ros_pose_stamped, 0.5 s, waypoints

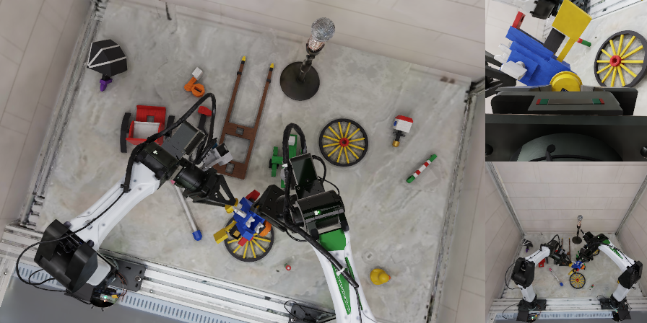R 253 -53 228, -18 50 -84, 29 85 44, 32. L 256 30 181, -30 -84 -44, -20 51 -84, 35. Camera 236 -15 1139, 13 3 -99, 24 -97 0
right_pose: {position: {x: 0.2532, y: -0.0526, z: 0.2283}, orientation: {x: -0.120, y: -0.953, z: -0.249, w: 0.125}}
right_gripper: {position: 0.0318}
left_pose: {position: {x: 0.2560, y: 0.0302, z: 0.1810}, orientation: {x: 0.008, y: -0.850, z: 0.494, w: 0.184}}
left_gripper: {position: 0.0348}

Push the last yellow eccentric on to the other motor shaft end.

right_pose: {position: {x: 0.2531, y: -0.0526, z: 0.2282}, orientation: {x: -0.120, y: -0.953, z: -0.249, w: 0.126}}
right_gripper: {position: 0.0192}
left_pose: {position: {x: 0.2548, y: 0.0275, z: 0.1885}, orientation: {x: 0.000, y: -0.849, z: 0.499, w: 0.173}}
left_gripper: {position: 0.0226}
